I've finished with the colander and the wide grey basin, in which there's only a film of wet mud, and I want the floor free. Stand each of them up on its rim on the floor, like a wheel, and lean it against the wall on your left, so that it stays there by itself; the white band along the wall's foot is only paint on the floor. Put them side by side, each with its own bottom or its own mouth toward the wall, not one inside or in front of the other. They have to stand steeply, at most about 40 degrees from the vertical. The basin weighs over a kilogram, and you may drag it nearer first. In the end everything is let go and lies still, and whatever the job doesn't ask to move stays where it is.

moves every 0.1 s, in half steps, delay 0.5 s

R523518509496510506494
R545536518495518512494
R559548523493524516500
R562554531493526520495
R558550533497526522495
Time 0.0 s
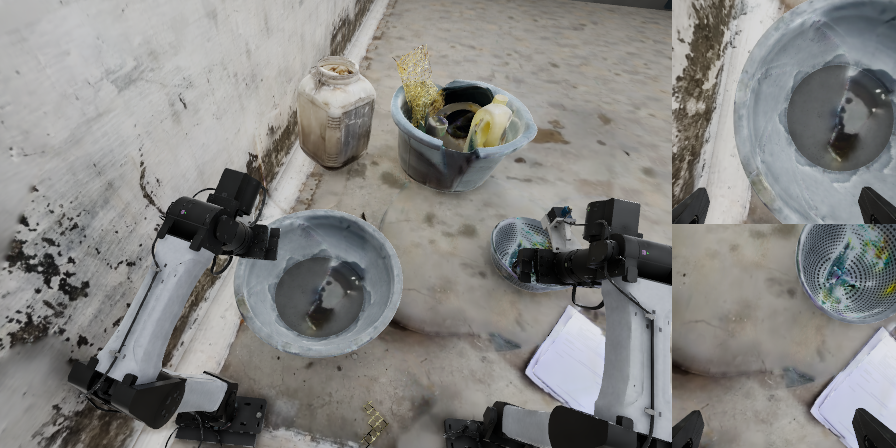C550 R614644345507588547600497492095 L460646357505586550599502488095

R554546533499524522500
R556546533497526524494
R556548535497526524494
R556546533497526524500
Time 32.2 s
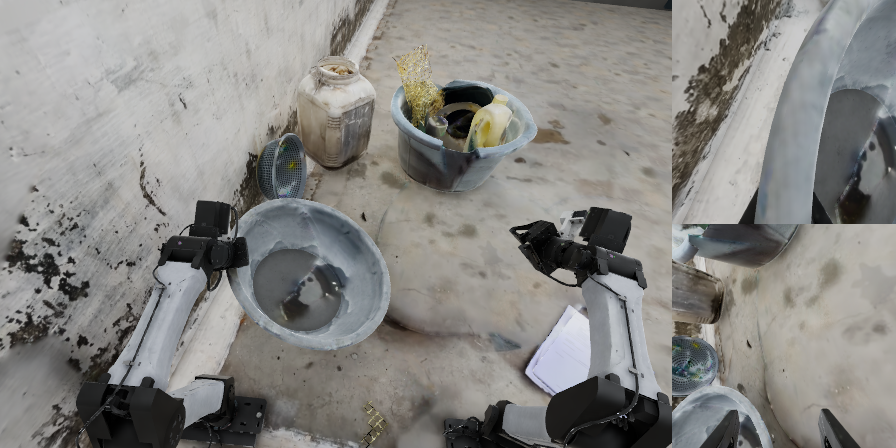C550 R616653370480562576560569459051 L445666367497582558599496510025

L466386500510504574490
L460378502512502575490
L450366507514504577490
L444358509518504577490
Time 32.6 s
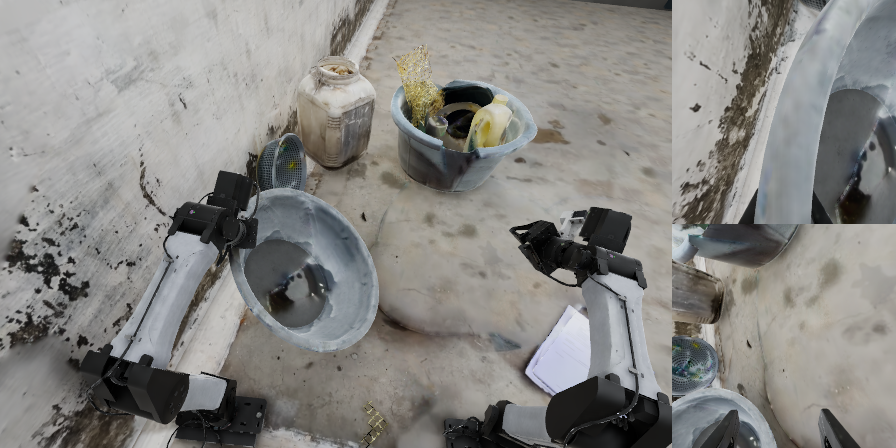C550 R616653370480562576560569459051 L449652371485580559598520498025

L440350493522504573490
L439340477528506569490
L438362471527500557490
L440372459527500551490
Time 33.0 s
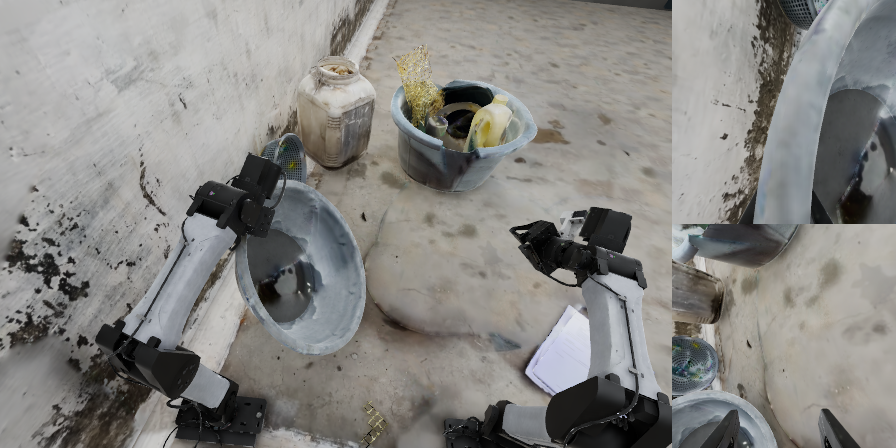C550 R616653370480562576560569459051 L455642375474574562590542487025

L441380451529498546490
L445390453528496538490
L441398455528492534490
L436408458526488527490
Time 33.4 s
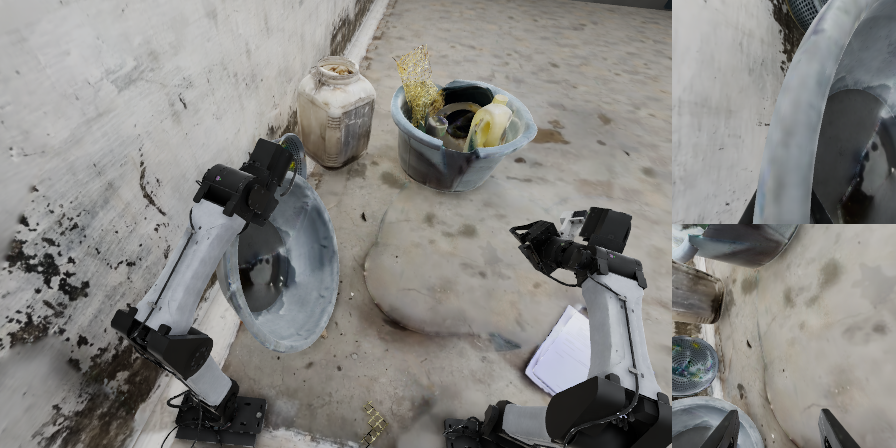C550 R616653370480562576560569459051 L454631377464565567575563479025

L440414463527486521490
L442418465527484519490
L444418467527484517490
L446422469527484515490
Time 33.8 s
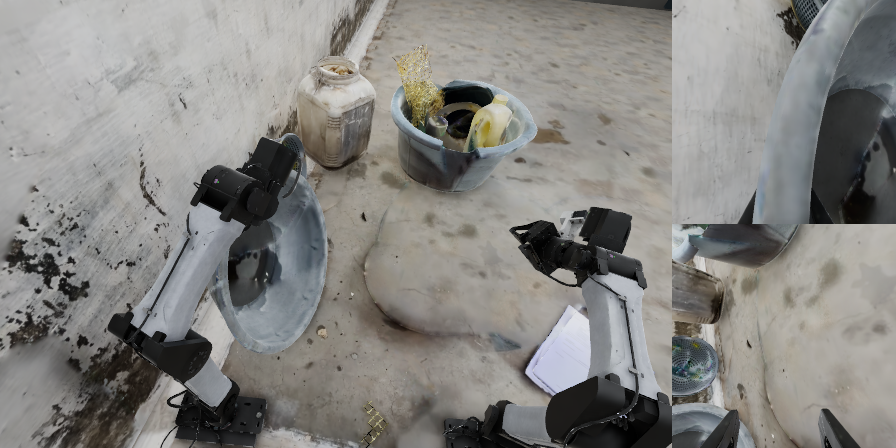C550 R616653370480562576560569459051 L454626376462559571564572474025

L453428475527484511490
L467438486526484505490
L478452501524484499490
L493468512522488495490
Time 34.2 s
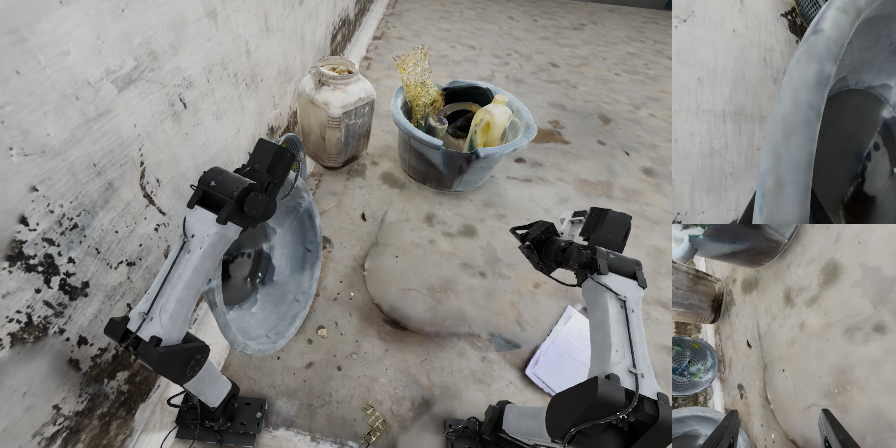C550 R616653370480562576560569459051 L453624375461557572560575473025

L503482516518492491490
L507492518514494491490
L507496514508496494490
L505500512
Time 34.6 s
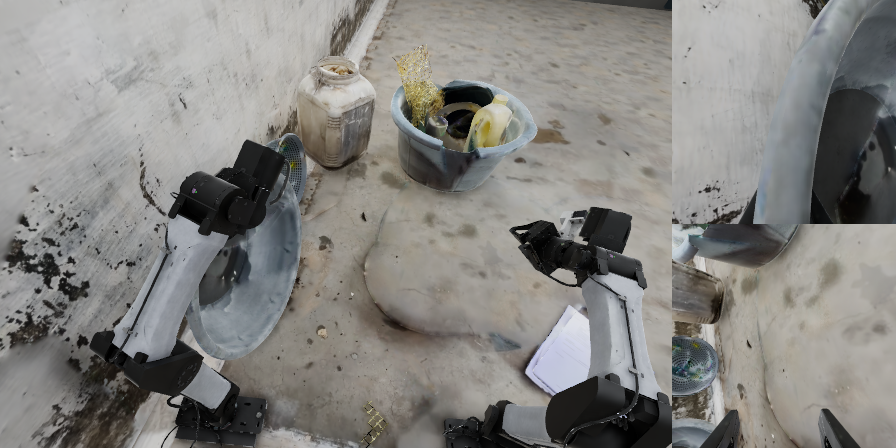C550 R616653370480562576560569459051 L447618369454551573554581477025

L504502508
L502504506
L502502504
hold
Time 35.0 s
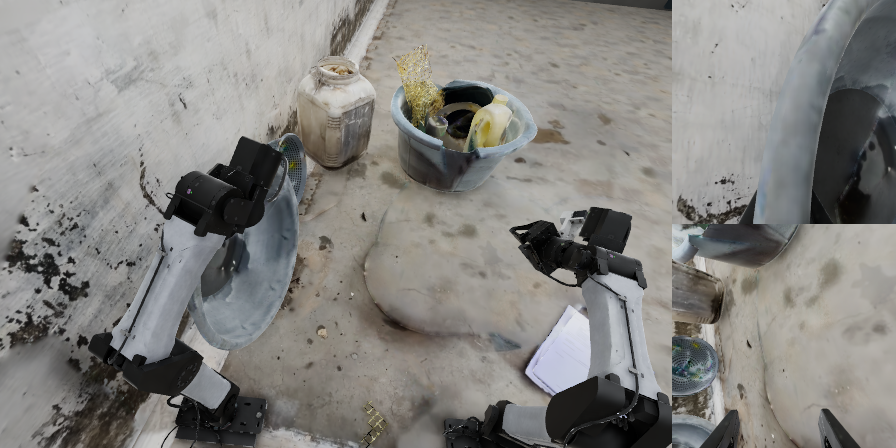C550 R616653370480562576560569459051 L446615370453547575557581485025

hold
hold
hold
hold
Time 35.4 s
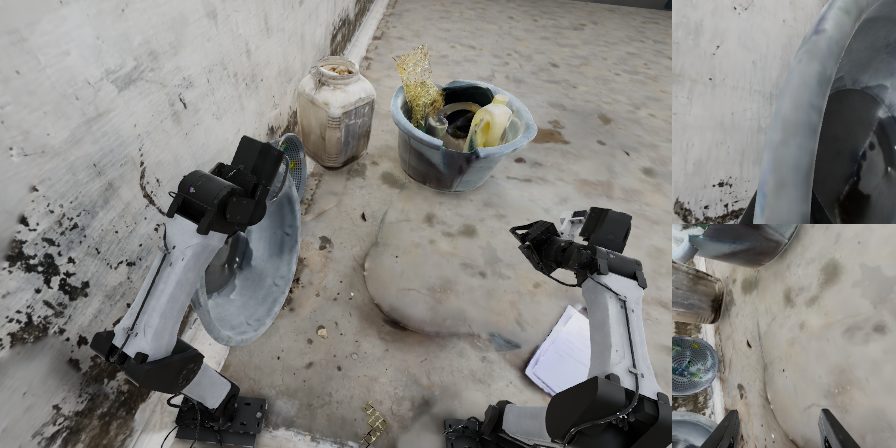C550 R616653370480562576560569459051 L447615371452547575557581486025

hold
hold
hold
L486508503498498498490
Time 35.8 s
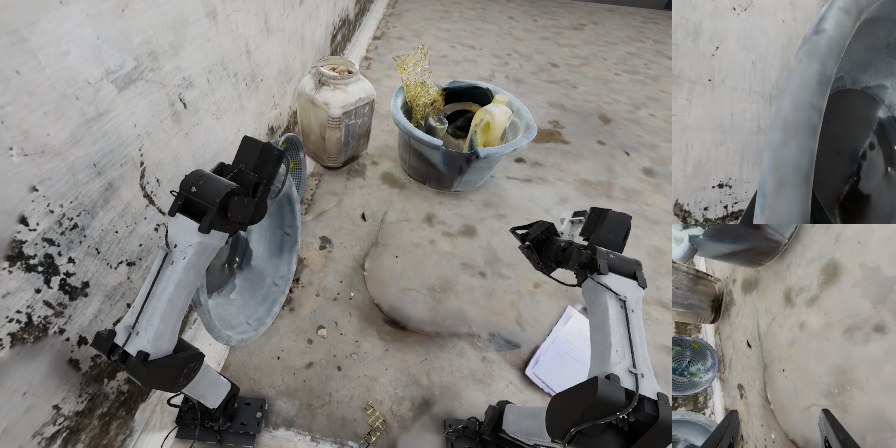C550 R616653370480562576560569459051 L447615371452547575557581486025

L474514505496496496490
L472522506496496496490
L476532507494498494490
L494540504494504494490
L504538500496508492490
L500528496499510490490
L494518496501510486490
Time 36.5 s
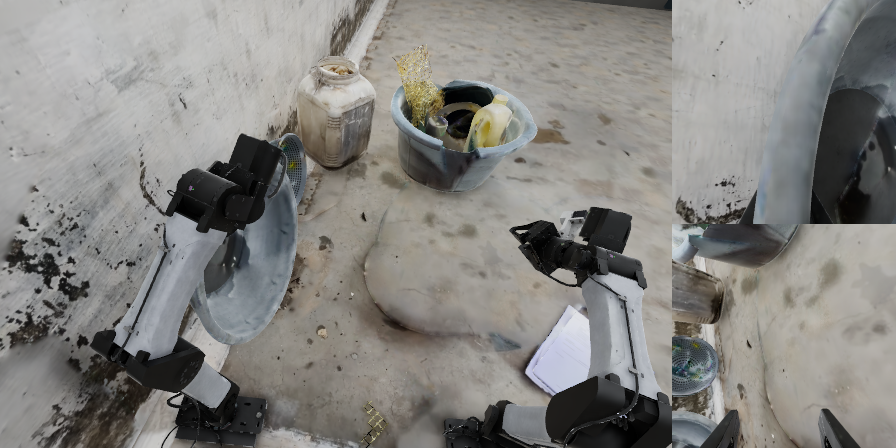C550 R616653370480562576560569459051 L444615372450546573558581489025

L496514498501510486540
L502512500499508490540
L506514500498508492536
L518540501482514495506
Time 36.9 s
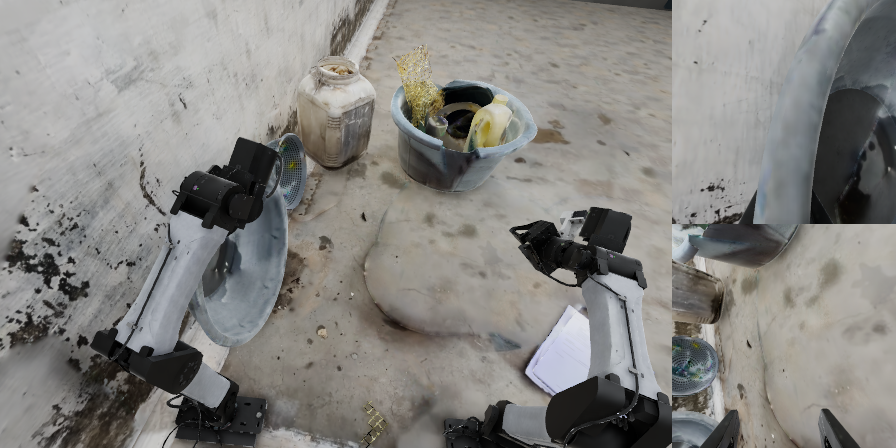C550 R616653370480562576560569459051 L441620373446548569557582488025

L520544505482514495500
L520546505482514493500
L520546505482514493500
L520546505482514493500
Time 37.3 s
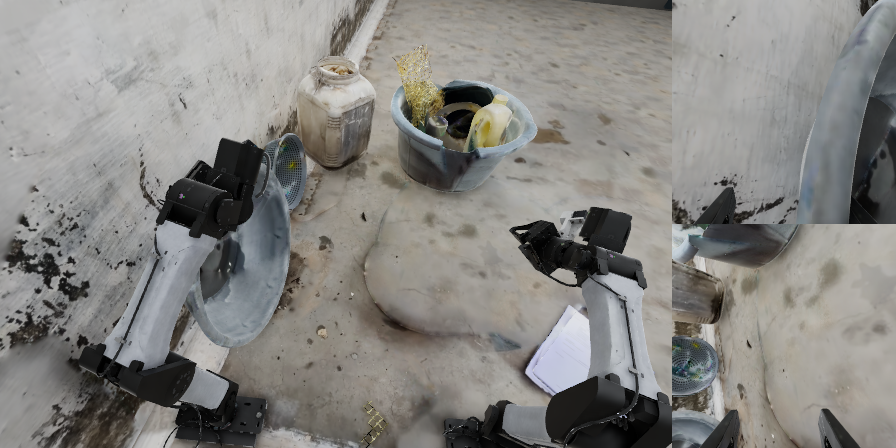C550 R616653370480562576560569459051 L438616373446543572559580496064

L539534488488520501512
L559524473496526508512
L572516458501530516519
L573508452501530522513
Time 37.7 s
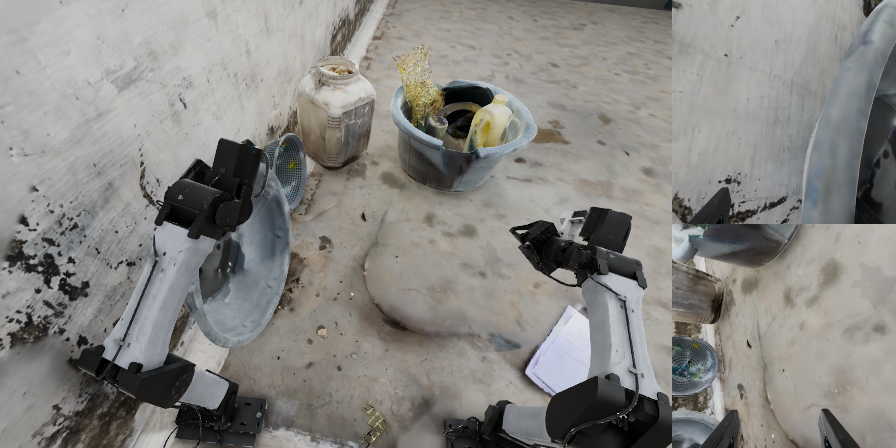C550 R616653370480562576560569459051 L437616373446543573559581497068

L574512462495532526510
L577522472488536529500
L559536487481528527500
L556540491477530527500
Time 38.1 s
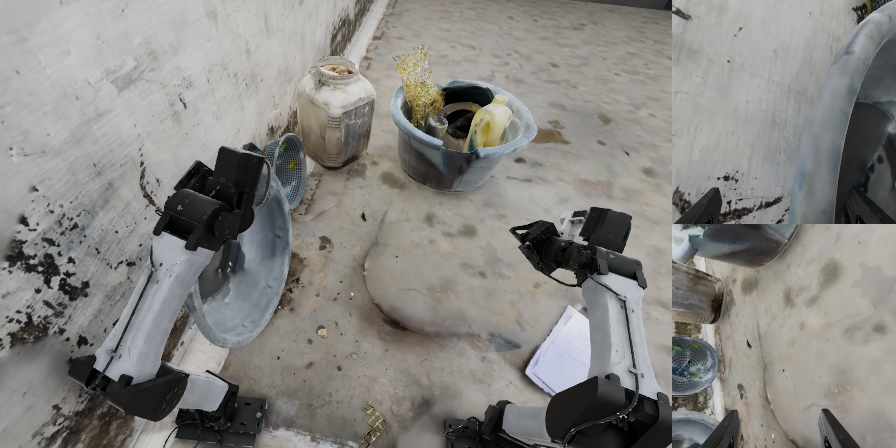C550 R616653370480562576560569459051 L441615370451538578559581498082

L556542493475532527500
L562544493475534527500
L550546495475528523500
L546548497475526523500
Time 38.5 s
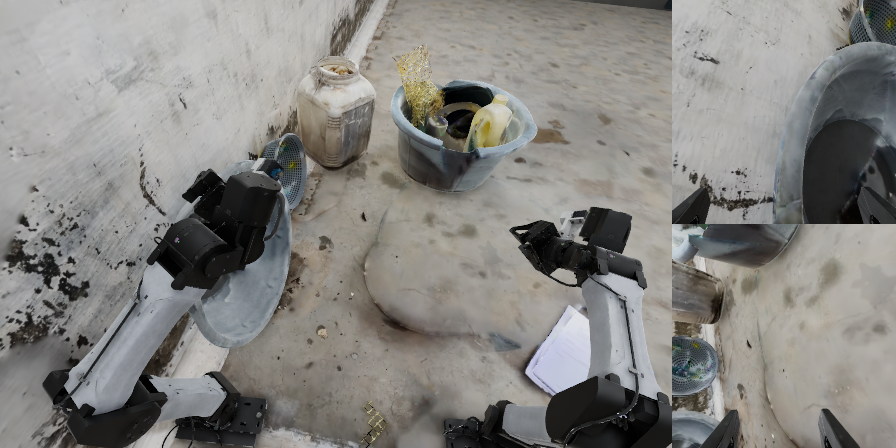C550 R616653370480562576560569459051 L452610363461527588554584498094

L546548497475526523500
L548548495475526523500
L546550495475526521500
L544550498475526521500
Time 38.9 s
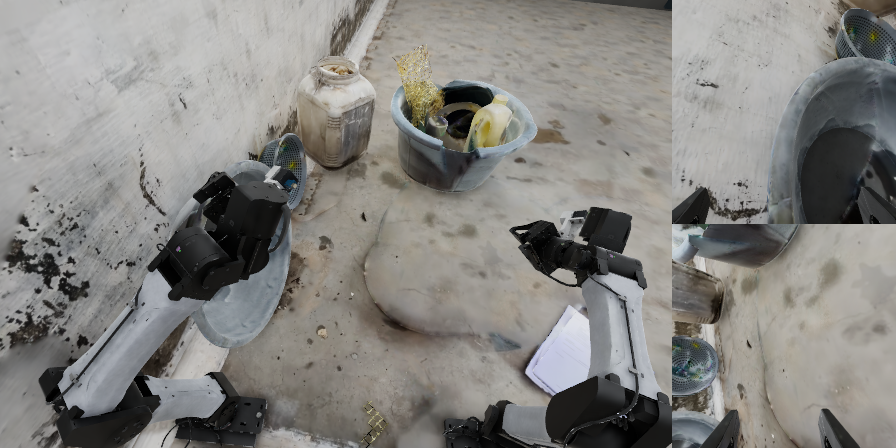C550 R616653370480562576560569459051 L458609361469525592548587493094

L544550498475526521500
L548550495475528521500
L546552497475524519500
L540554500475522517500
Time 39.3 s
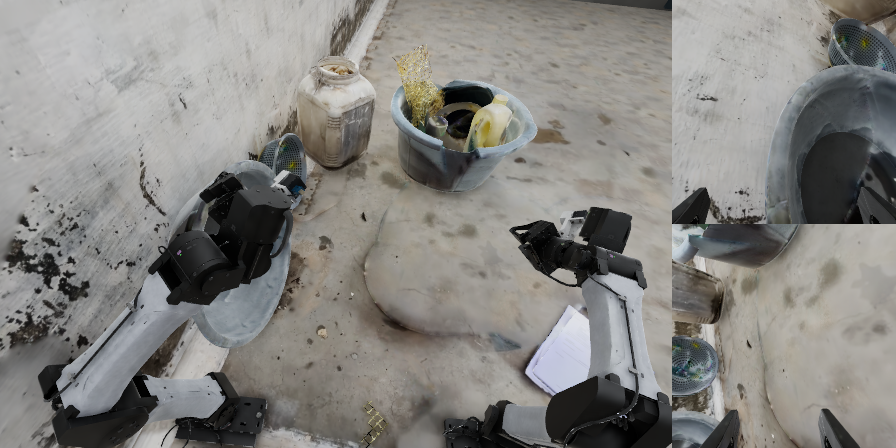C550 R616653370480562576560569459051 L461609360474524593544589489094

L534554500477518517500
L532552502477518517500
L532552502477518515500
L530552500477518515500
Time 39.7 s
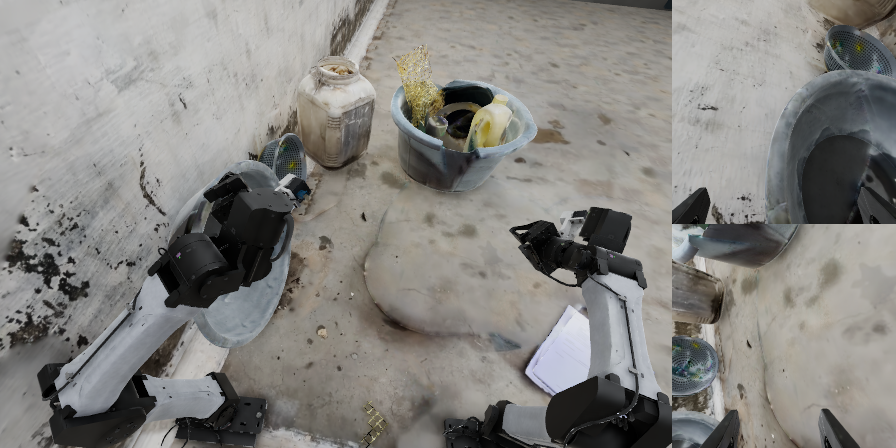C550 R616653370480562576560569459051 L463609359477524594541590487094

L528550500479516515500
L520542501481512513500
L512530499487508511500
L504516500490504507500
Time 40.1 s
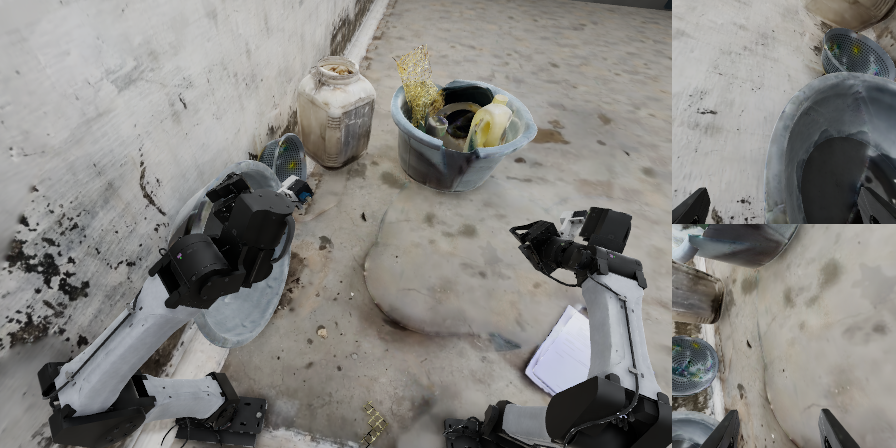C550 R616653370480562576560569459051 L464609359479524595540591486094

L498506498
hold
L496494500
L496492500
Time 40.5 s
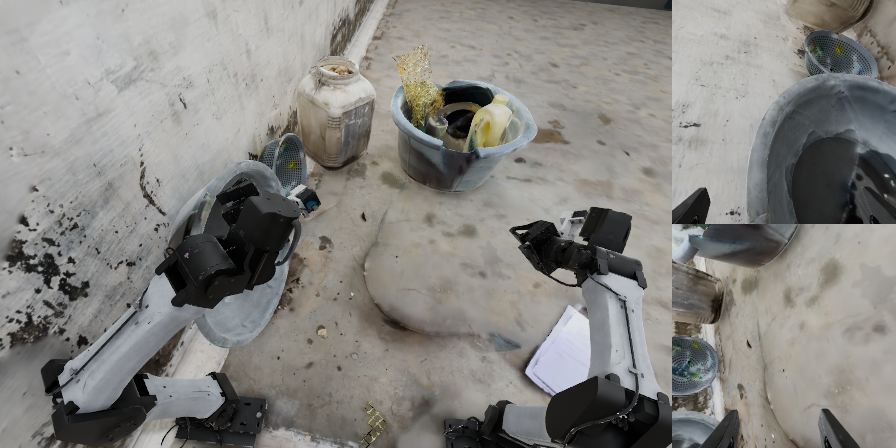C550 R616653370480562576560569459051 L467614359483530594535591477094

L498492500
L498492500
L498492500
L496494500
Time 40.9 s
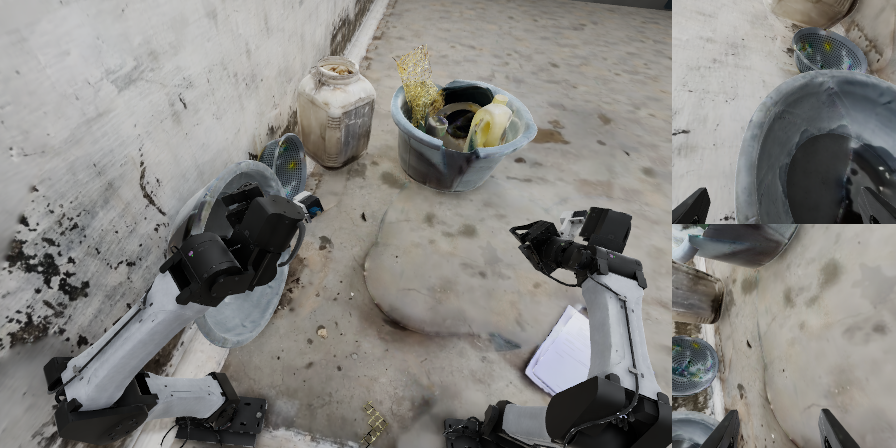C550 R616653370480562576560569459051 L468616358484534593531591472094

L498496500
hold
hold
L498498500
hold
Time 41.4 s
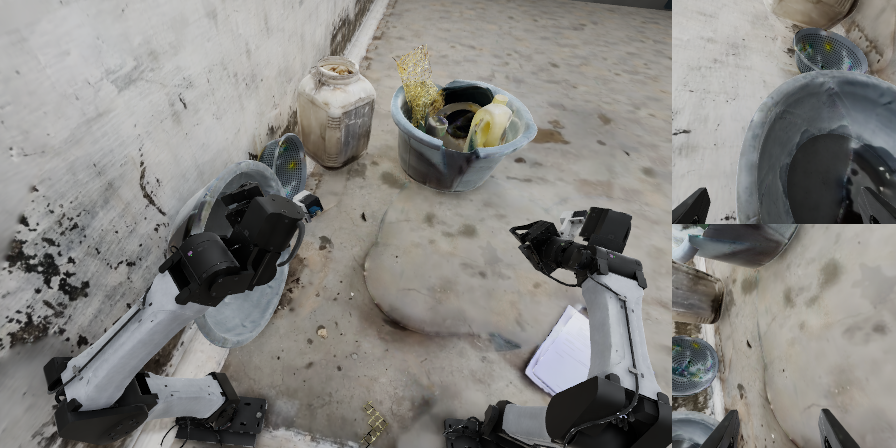C550 R616653370480562576560569459051 L468616358484534593532591473094

hold
hold
hold
hold
hold
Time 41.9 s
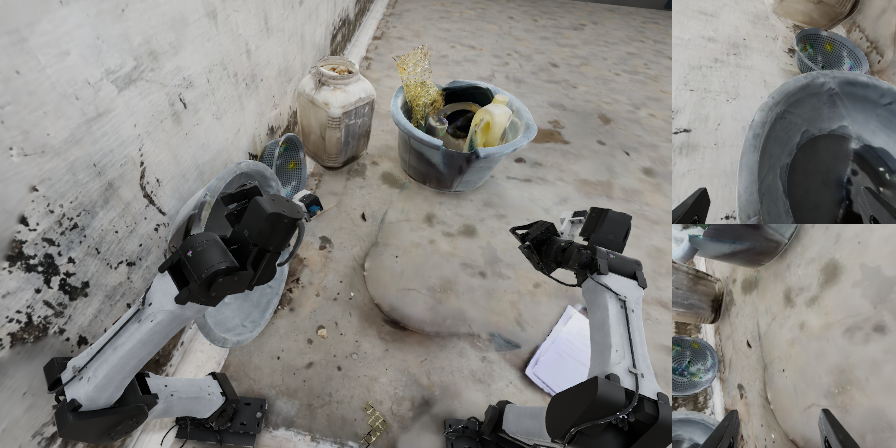C550 R616653370480562576560569459051 L468616358484533593532591473094

hold
hold
hold
hold
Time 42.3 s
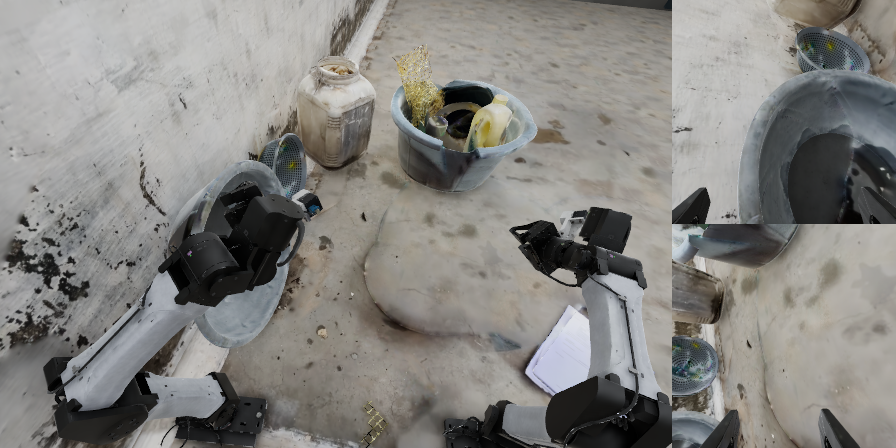C550 R616653370480562576560569459051 L467616358484533593532591473094

done
